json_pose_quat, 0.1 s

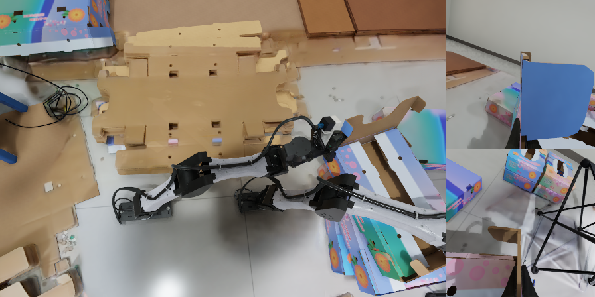R -203 -715 370, 2 -85 -53, -92 -23 33, 3. L 133 -448 333, 31 -94 17, -92 -24 31, 3. Camera -151 -29 1017, 36 -6 -93, -8 -100 3
{"right": {"position": [-0.203, -0.715, 0.370], "rotation": [0.400, 0.735, -0.474, 0.274], "gripper": 0.003}, "left": {"position": [0.133, -0.448, 0.333], "rotation": [0.543, 0.575, -0.289, 0.539], "gripper": 0.003}}

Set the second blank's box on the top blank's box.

{"right": {"position": [-0.200, -0.713, 0.377], "rotation": [0.406, 0.733, -0.474, 0.271], "gripper": 0.000}, "left": {"position": [0.133, -0.448, 0.332], "rotation": [0.545, 0.574, -0.287, 0.539], "gripper": 0.000}}
